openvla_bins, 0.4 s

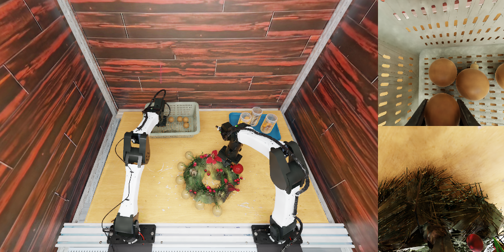R 187 201 903, -15 76 64, 79 48 -38, 0. L -200 -22 1129, -17 15 97, 98 12 16, 38. Camera 892, -1 -64 -77

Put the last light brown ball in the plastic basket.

128 128 128 128 128 128 2 128 127 128 129 128 127 146
